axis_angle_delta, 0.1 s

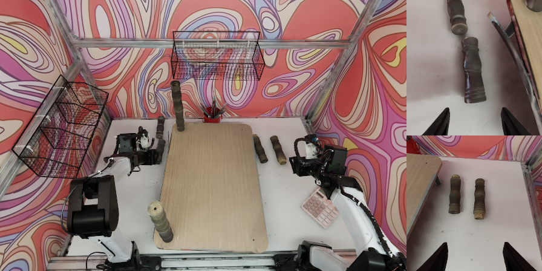R 336 -330 191, 78 7 -63, 9 -100 0, 65. L 429 283 93, 61 -24 -75, -17 -97 18, 58. Camera -112 61 894, 63 -2 -78, -2 -100 1

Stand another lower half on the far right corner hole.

right position: 0.0 0.0 0.0; gripper: 6.6
left position: 0.0 -0.2 -1.8; rotation: 0.15 0.65 0.74 4.0; gripper: 5.8
